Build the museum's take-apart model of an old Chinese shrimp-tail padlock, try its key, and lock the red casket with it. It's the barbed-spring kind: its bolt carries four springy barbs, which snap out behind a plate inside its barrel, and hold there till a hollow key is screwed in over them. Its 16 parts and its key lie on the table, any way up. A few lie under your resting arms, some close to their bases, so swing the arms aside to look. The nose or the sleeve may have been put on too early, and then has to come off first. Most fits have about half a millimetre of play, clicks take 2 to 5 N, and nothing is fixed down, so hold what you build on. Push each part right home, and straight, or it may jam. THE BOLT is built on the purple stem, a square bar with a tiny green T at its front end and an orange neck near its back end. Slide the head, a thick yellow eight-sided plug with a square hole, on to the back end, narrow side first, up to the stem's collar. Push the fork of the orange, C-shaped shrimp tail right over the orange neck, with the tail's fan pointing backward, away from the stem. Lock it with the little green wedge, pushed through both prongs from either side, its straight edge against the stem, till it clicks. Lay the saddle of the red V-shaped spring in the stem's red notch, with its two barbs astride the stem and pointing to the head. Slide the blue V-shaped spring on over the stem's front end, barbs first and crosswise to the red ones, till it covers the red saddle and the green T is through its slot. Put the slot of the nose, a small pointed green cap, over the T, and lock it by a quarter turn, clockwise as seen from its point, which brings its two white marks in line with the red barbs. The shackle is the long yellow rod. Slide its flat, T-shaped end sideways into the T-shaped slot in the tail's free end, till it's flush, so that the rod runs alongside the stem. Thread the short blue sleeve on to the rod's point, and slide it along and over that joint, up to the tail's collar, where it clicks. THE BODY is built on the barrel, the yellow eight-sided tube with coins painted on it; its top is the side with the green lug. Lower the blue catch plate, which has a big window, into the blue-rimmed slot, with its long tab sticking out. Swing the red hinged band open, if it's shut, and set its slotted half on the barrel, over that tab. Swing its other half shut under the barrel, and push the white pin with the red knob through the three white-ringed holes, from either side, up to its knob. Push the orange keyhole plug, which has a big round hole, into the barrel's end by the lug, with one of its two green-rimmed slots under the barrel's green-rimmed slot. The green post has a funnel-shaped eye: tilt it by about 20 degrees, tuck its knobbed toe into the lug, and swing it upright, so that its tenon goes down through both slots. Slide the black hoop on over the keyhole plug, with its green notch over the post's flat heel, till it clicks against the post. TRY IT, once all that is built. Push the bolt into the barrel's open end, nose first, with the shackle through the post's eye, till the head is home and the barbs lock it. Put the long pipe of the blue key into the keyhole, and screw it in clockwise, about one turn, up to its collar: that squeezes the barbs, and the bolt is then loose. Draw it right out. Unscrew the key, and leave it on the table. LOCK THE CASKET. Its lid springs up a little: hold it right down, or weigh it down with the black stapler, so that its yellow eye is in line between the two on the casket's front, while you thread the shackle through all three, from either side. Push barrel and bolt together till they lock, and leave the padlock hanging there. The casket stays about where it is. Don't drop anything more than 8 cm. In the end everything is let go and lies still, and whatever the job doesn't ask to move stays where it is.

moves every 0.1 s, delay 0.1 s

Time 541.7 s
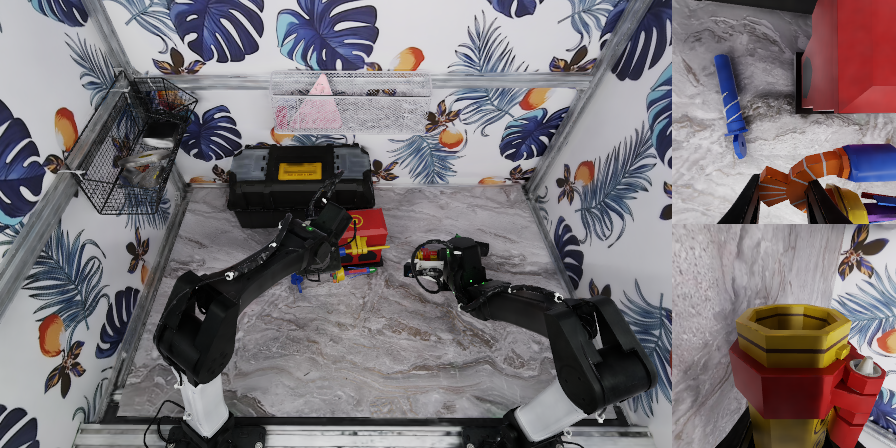C551 R566704385501559581496419559041 L487694377498590543599496512033

R457459494531493506490
R453456500527493506490
R446452505525493507490
R456443516524495510490
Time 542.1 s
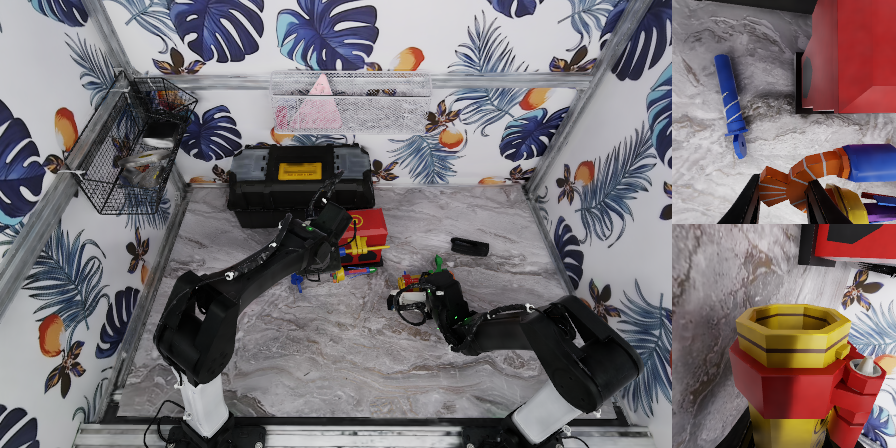C551 R554712374494555583486417554041 L487694377498590543599497512033

R470439521524498512490
R483437526523501513490
R485438527522502513490
R485440525521501513490
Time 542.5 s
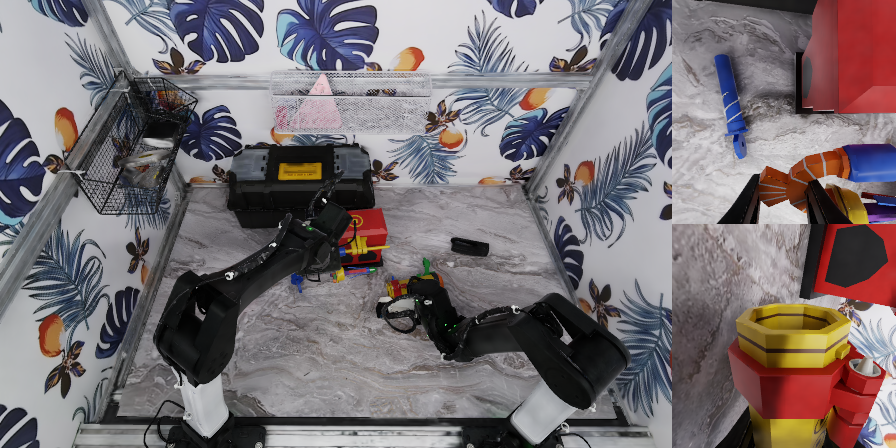C551 R548712372492553585483416551041 L487694377498590543599497512033

R484441525521500513490
R485444523520500512490
R487451518517499511490
R491461513514499508490
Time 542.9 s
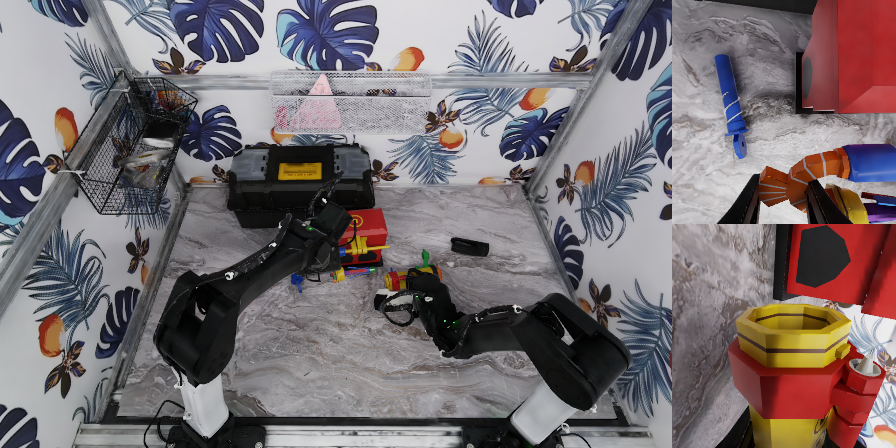C551 R546706376491546588487411544041 L487694377498590543599497512033

R494474509510499506490
R496486505506499503490
R497492503504499502490
R498496502
